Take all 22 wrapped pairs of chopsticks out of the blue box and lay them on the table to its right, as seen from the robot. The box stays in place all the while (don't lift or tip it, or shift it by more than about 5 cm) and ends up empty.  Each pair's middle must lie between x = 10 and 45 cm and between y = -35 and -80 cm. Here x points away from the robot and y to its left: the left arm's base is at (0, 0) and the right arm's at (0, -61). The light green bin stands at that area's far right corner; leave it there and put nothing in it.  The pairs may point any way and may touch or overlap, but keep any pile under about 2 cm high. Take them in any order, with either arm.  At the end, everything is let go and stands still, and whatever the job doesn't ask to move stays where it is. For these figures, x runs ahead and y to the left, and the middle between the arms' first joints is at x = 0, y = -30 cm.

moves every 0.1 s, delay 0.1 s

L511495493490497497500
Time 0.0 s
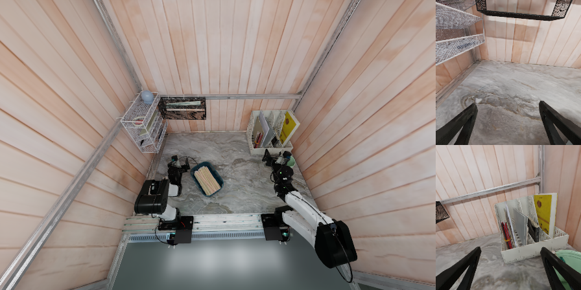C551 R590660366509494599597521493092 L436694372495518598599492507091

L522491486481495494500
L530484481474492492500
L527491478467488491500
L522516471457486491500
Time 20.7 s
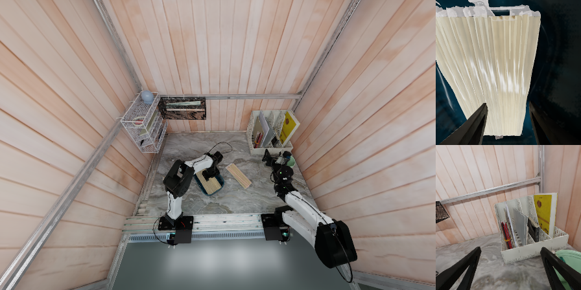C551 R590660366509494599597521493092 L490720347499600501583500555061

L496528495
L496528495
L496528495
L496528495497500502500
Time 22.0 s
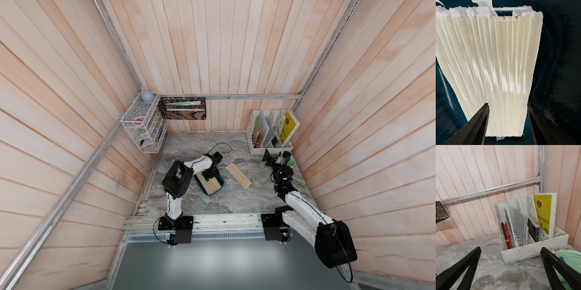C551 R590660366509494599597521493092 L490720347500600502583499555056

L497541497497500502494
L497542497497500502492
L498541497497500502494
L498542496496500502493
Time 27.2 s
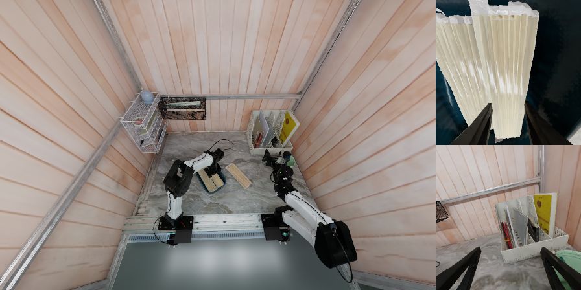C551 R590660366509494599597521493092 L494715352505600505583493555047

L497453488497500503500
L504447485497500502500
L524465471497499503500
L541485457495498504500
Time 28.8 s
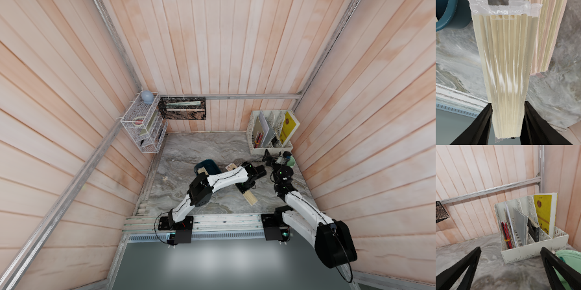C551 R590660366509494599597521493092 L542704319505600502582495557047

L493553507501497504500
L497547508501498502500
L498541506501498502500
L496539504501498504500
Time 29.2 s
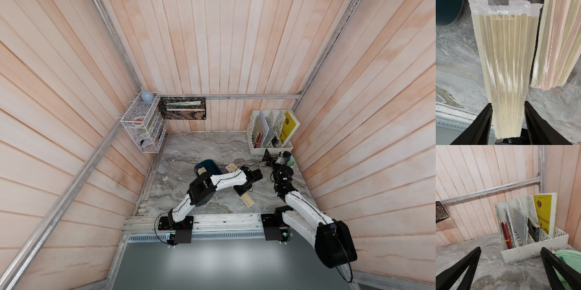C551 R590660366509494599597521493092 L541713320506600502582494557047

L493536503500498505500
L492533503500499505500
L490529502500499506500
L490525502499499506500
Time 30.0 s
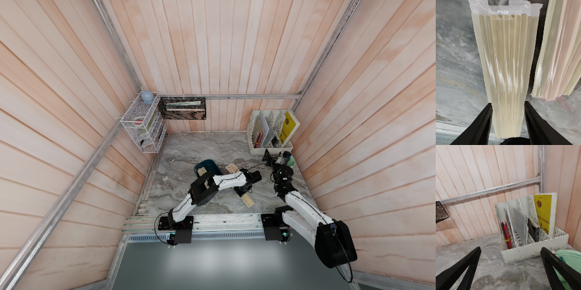C551 R590660366509494599597521493092 L543719321508600503581492558047

L489519500499499506500
L491513501500499505500
L493509499499499503500
L493509499499499503500
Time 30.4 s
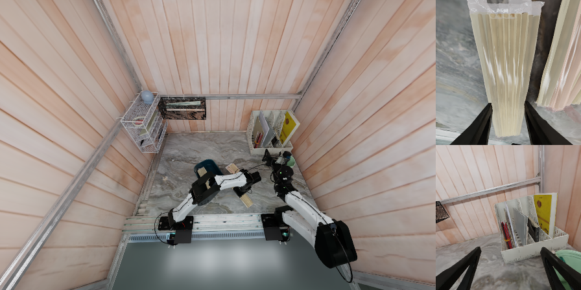C551 R590660366509494599597521493092 L542722321505600503581494558047

L493507499499499503514
L493506499499499503512
L493499499499499503508
L490495497499499505500
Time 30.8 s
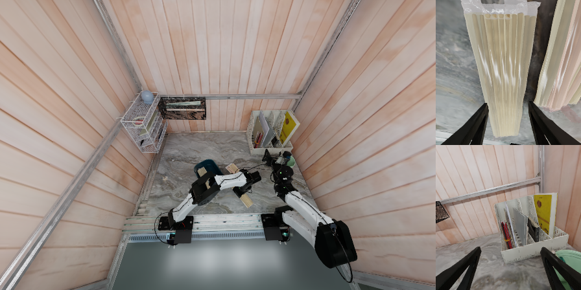C551 R590660366509494599597521493092 L542722322506600504581493558059

L490479497499499505500
L491463497499499504500
L489442503
L482427506
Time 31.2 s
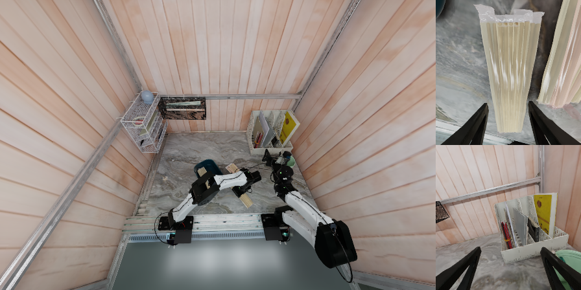C551 R590660366509494599597521493092 L540718321502600502581497558059

L464424511
L451423514501502499500
L439439518501503499513
L431459518500505500513
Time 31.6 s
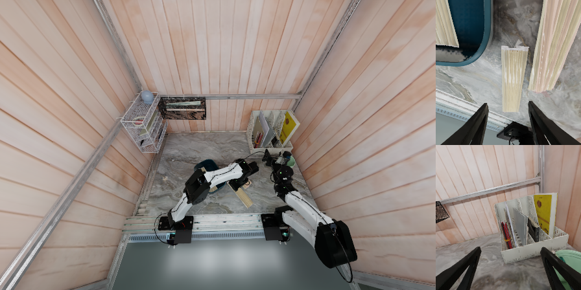C551 R590660366509494599597521493092 L531701327502600503579497561062

L426478518499506501507
L430486519500507500500
L434488520501508498500
L439488522503508496500
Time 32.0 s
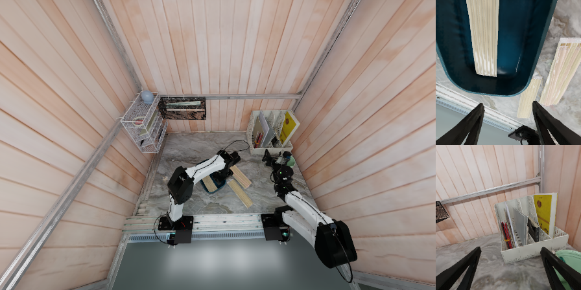C551 R590660366509494599597521493092 L506697334498600499578502562071

L442495523504508495500
L444503524504508495500
L466502516504509495500
L489496510505509495500
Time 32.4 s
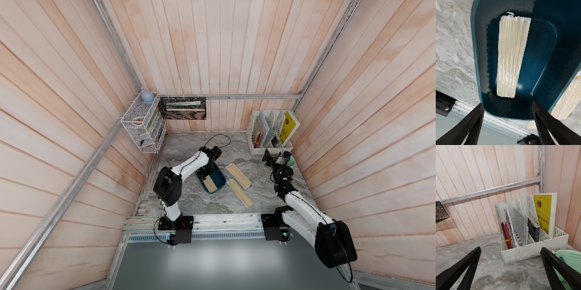C551 R590660366509494599597521493092 L484699341498600498578503562071

L506489505506509495500
L510487502505507495500
L508487500504505496500
L507487500504503496500
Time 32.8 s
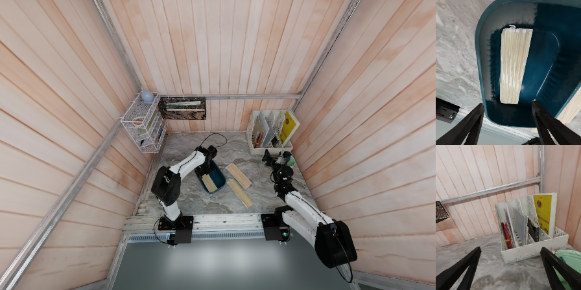C551 R590660366509494599597521493092 L482701343499600499581501559071

L506488500504502496500
L504491500502501497500
L503496500
hold
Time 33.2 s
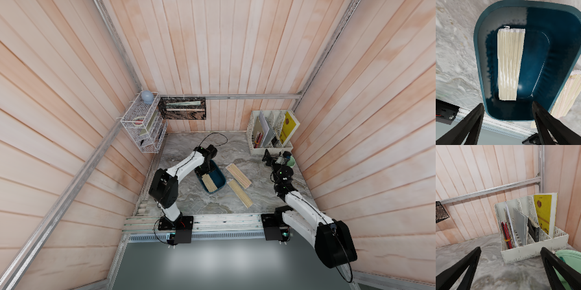C551 R590660366509494599597521493092 L483697343502600502582497557071

hold
hold
hold
hold
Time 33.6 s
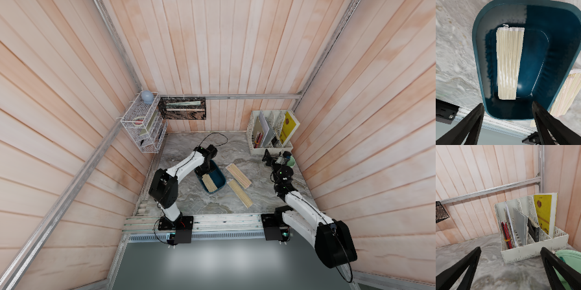C551 R590660366509494599597521493092 L483697343503600502582496557071

hold
L499502500
L499502499
L499502499
L499502499
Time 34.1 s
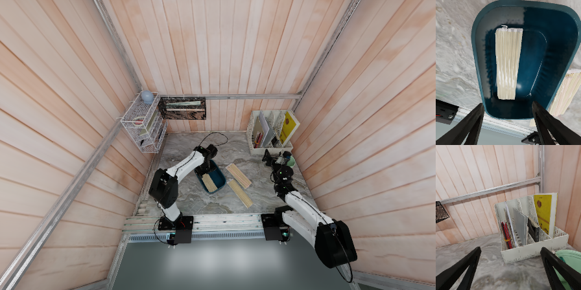C551 R590660366509494599597521493092 L483697343503600502582496557071

L499502500
hold
hold
hold
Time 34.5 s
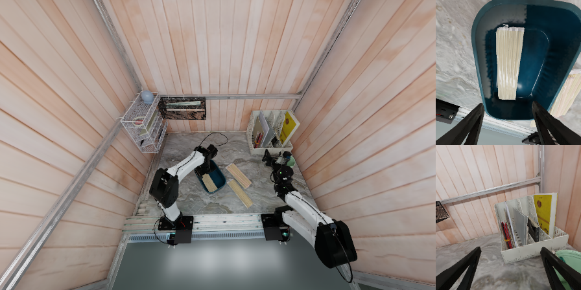C551 R590660366509494599597521493092 L483697343503600502582497557071

hold
L500518503501502500500
L501537507501505500500
L501555507500505501500
L501564508500505501500
L502552508502503499500
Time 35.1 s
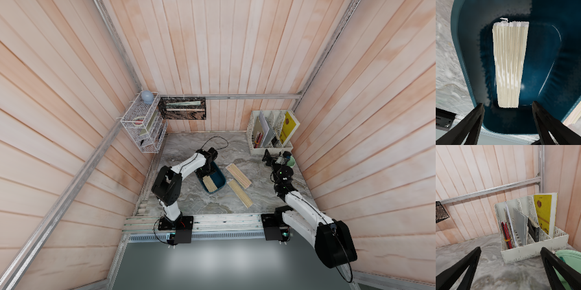C551 R590660366509494599597521493092 L483708343501600499584500554071

L503538509505502498500
L504526510506501497500
L503523508505501498500
L501518505503501499500
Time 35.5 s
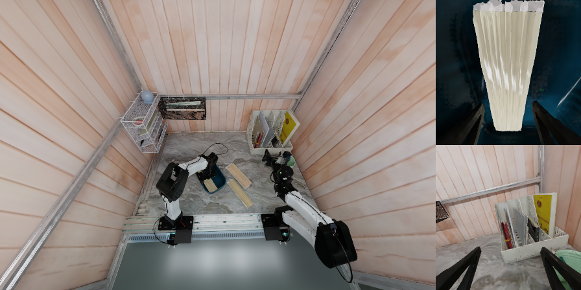C551 R590660366509494599597521493092 L484720344502600500585498553071

L499512503
L498509501
L498509501
L498509501
L498509501
L498509501
L498509501
L498509500501501500471
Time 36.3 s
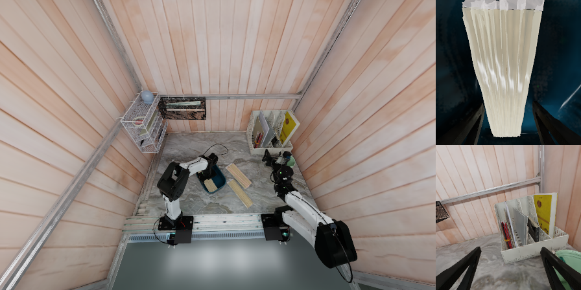C551 R590660366509494599597521493092 L484721344502600501585498553071

L498509501501501500471
L497509500500501500484
L497509499
L497509499
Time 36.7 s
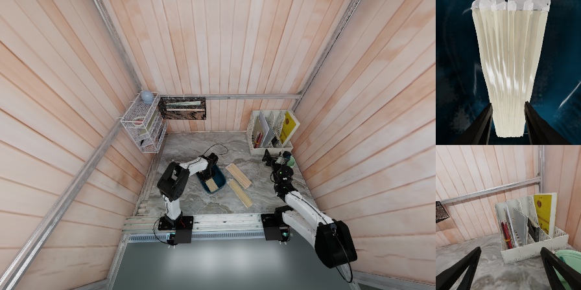C551 R590660366509494599597521493092 L484721345503600501585497553047

L497509499
L498502499500501501506
L499494498
L499486499
L500479500
L500462502
L500449502
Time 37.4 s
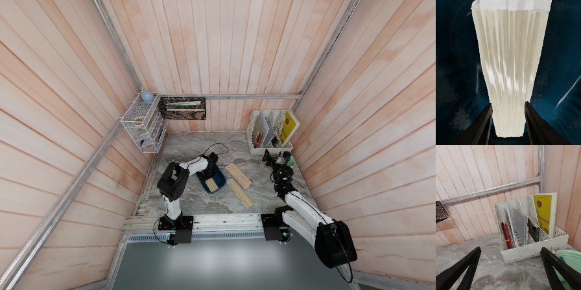C551 R590660366509494599597521493092 L485718345502600500585498553047

L505440497
L509436491
L526453478
L541471468499497501500
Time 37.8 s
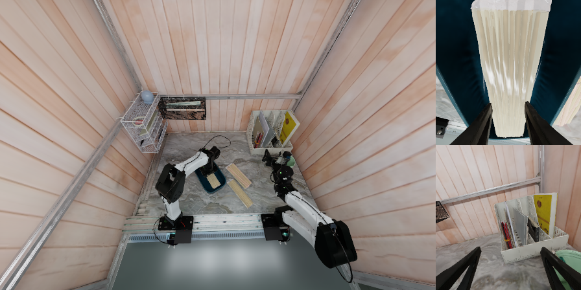C551 R590660366509494599597521493092 L489704347504600503586495551048

L551486462498495502500
L555492465499492502500
L556496470499490502500
L555497471500490502500
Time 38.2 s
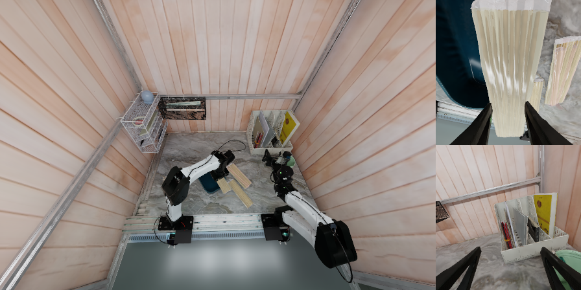C551 R590660366509494599597521493092 L508699336504600502587496549048

L555496472500490501500
L555495472500490501500
L554496472500490502500
L554496472500490503500
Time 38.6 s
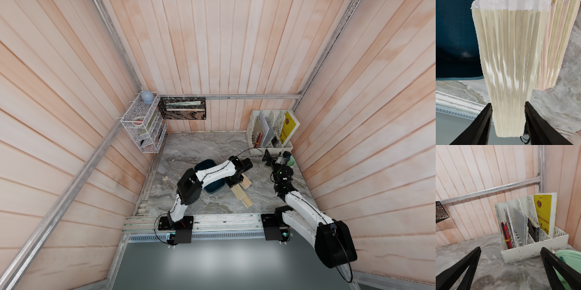C551 R590660366509494599597521493092 L529699326505600502585495552048

L538504477500491503500
L521510484500492504500
L499521493500493505500
L494526502501494504500
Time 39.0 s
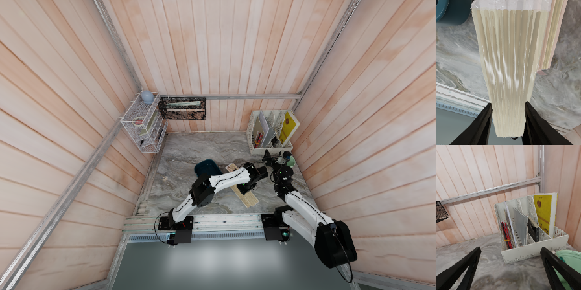C551 R590660366509494599597521493092 L544702318505600502583495555048

L491533505501496502500
L492536507502497501500
L496532508502497499500
L501527509503497497500
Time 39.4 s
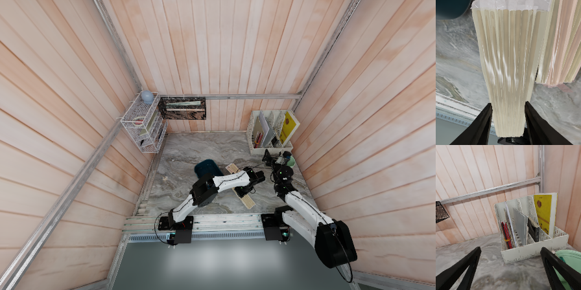C551 R590660366509494599597521493092 L540714317499600500582501557048

L504521508503498497500
L503518507503498498500
L501515506502498499500
L498515505
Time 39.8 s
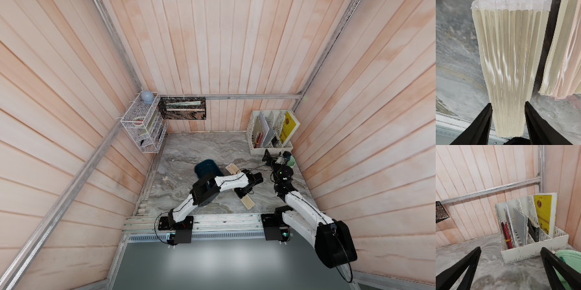C551 R590660366509494599597521493092 L542719318502600501582497557048

L497512504
L496508504
L496506503
L496507503
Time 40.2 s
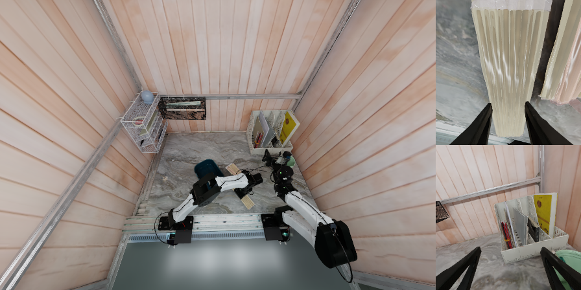C551 R590660366509494599597521493092 L542721318503600502582496557048

L496507503
L495507503
L496506503
L495506503
L495505503501498502514
L495503503501498502512
L496497502501499501508
L496491503
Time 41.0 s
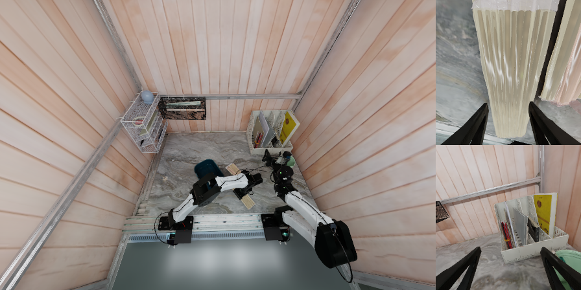C551 R590660366509494599597521493092 L542721318503600502582496558059

L496476502
L496460502
L493436504501499501532
L491417505501499500532
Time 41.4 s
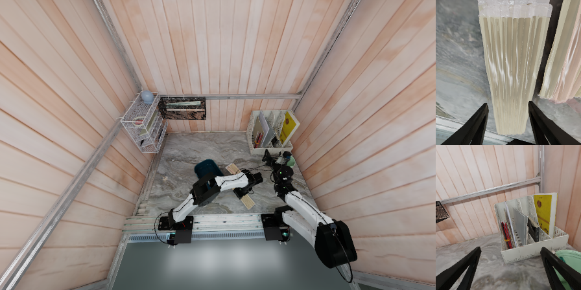C551 R590660366509494599597521493092 L542718319502600502581497558066

L469422513501500500517
L446433520
L448453515
L467468507
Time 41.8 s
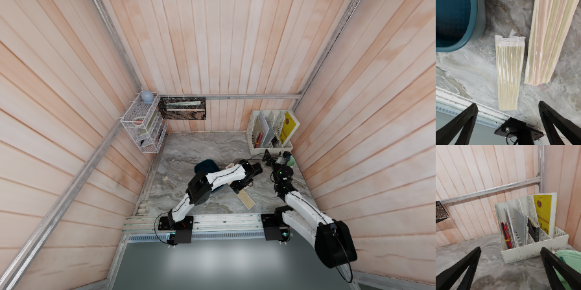C551 R590660366509494599597521493092 L536700325503600503579496561090

L487482496500504501500
L495488489499505501500
L496488491499504501500
L496488492500504500500
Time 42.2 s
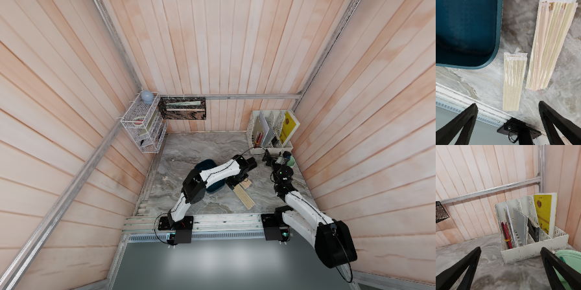C551 R590660366509494599597521493092 L530697328502600503578497562090

L498488494500503499500
L500488496
L500489498
L501492500
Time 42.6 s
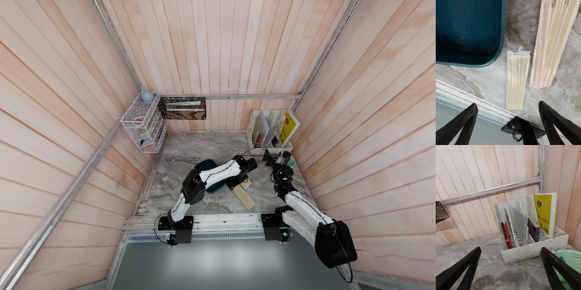C551 R590660366509494599597521493092 L529696326501600502580498560090

L501496500
L502499501
L502500501
L502500501
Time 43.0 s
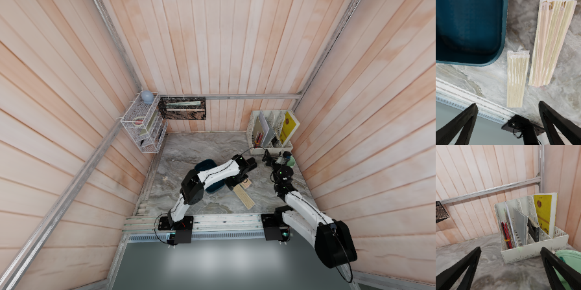C551 R590660366509494599597521493092 L529694326501600502580497559090

L502500501
L502500501
L502500501
L502500501
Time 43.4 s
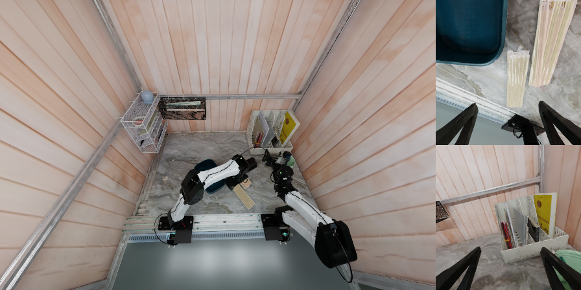C551 R590660366509494599597521493092 L529694326502600502580497559090

L502500501
L502500501
hold
hold
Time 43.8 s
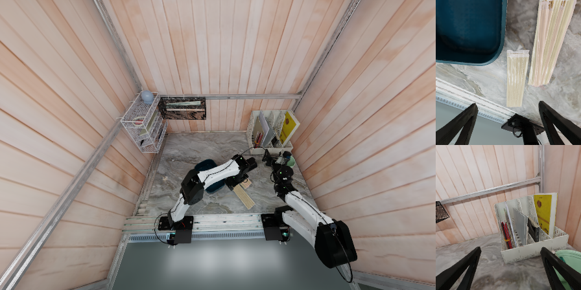C551 R590660366509494599597521493092 L529694326502600502580497559090

hold
hold
hold
hold
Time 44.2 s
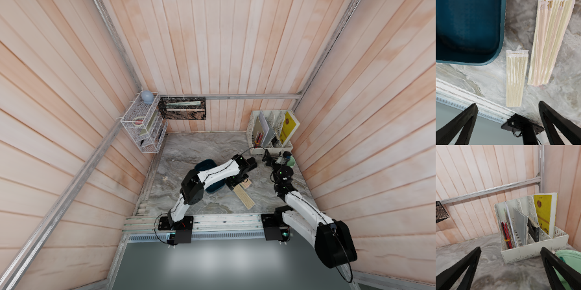C551 R590660366509494599597521493092 L530694326502600503580497559090

done
